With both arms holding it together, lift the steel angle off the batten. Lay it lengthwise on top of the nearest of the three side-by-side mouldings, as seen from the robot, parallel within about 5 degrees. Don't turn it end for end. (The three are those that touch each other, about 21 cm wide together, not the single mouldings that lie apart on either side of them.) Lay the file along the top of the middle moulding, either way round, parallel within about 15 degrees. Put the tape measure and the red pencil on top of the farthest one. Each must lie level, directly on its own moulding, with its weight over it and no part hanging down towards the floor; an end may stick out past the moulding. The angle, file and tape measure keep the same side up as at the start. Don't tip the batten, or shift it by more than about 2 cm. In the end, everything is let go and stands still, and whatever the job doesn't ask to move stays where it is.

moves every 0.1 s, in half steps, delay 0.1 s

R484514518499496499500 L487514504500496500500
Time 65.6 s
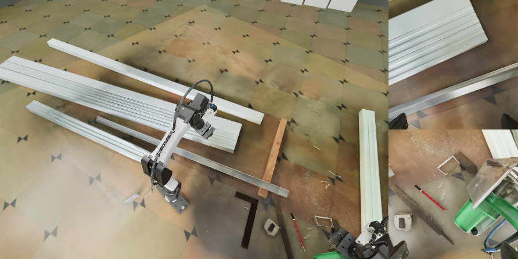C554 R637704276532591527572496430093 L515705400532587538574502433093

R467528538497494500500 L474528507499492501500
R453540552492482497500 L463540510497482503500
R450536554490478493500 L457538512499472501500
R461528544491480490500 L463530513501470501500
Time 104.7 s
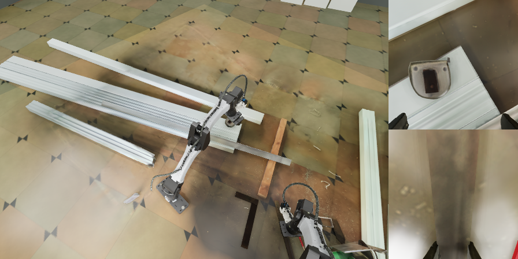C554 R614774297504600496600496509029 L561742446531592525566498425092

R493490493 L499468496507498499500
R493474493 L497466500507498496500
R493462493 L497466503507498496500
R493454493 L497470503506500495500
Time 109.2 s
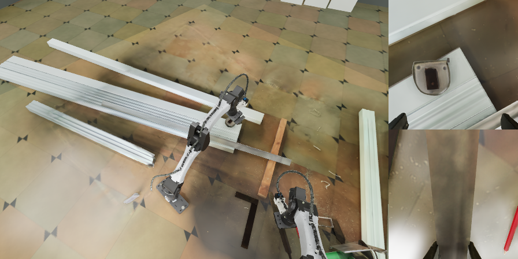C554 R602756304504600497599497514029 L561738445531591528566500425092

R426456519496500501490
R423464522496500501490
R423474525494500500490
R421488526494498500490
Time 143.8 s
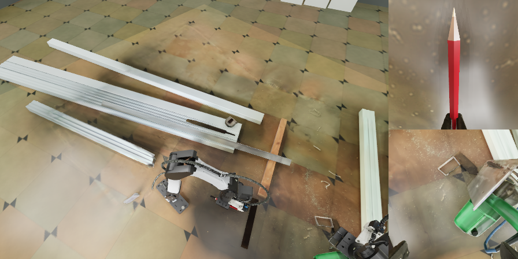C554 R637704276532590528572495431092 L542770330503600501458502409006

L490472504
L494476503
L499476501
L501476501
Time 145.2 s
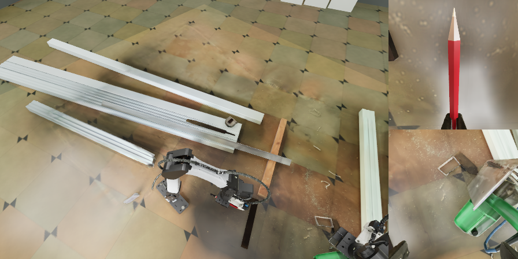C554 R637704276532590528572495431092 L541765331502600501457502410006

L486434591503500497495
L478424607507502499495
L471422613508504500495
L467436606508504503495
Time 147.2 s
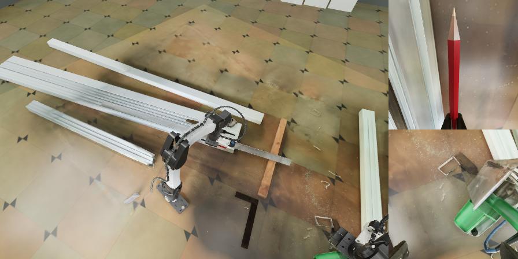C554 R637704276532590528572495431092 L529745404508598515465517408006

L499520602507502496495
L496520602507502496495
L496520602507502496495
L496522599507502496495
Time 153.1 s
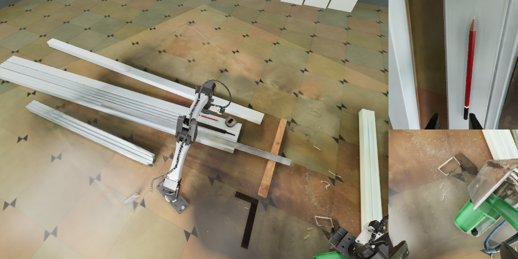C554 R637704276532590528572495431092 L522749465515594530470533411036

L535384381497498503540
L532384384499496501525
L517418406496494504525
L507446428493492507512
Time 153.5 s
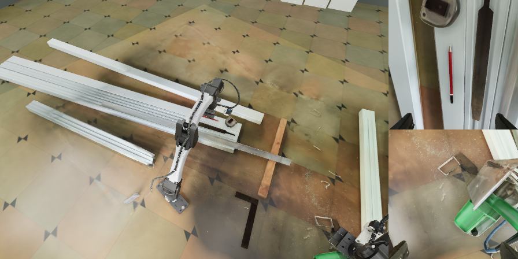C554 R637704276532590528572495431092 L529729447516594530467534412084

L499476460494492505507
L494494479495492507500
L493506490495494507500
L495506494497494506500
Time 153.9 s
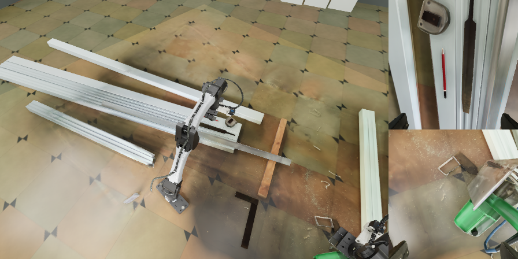C554 R637704276532590528572495431092 L530724441515595528468532411092

L497504497
hold
hold
L503502503
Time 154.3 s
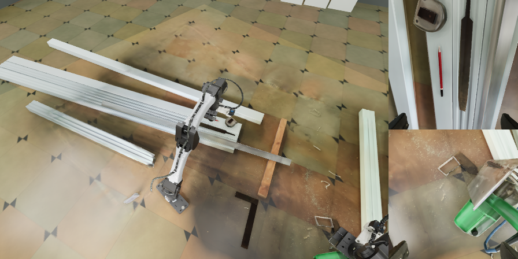C554 R637704276532590528572495431093 L529724440513595528470530410092

L503506503
L501508504
L500512503
L501512501
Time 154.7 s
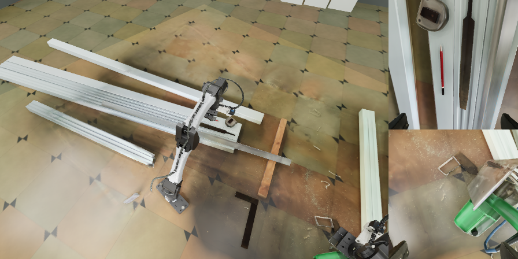C554 R637704276532590528572495431093 L529723440513595529470531410092

L501510501
L501510501
L501508501
L501504501
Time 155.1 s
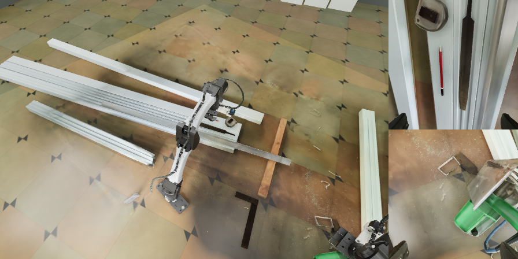C554 R637704276532590528572495431093 L529724440513595528470531410092

hold
hold
hold
hold
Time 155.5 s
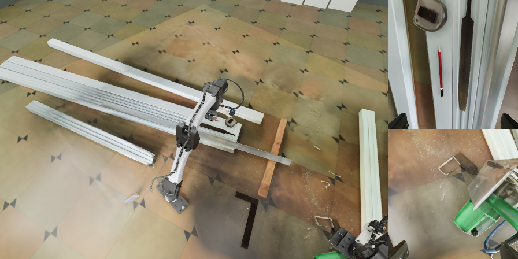C554 R637704276532590528572495431093 L529724440512595528470530409092

hold
hold
hold
hold
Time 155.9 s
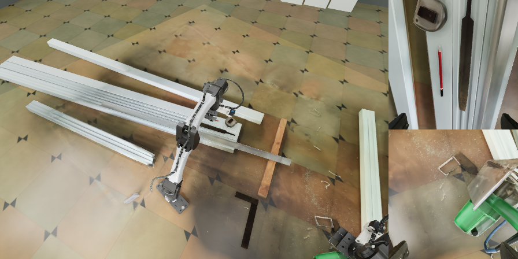C554 R637704276532590528572495431093 L529724440512595528470530409092

hold
hold
hold
hold
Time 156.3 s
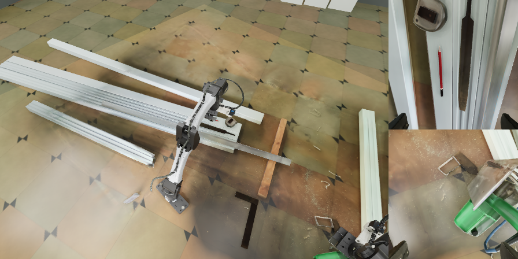C554 R637704276532590528572495431093 L529724440512595528470530409092

hold
hold
hold
hold
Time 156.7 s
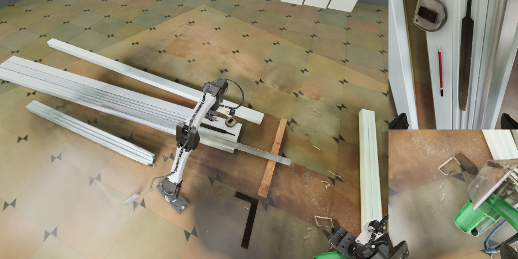C554 R637704276532590528572495431093 L529724440512595528470530409092

done
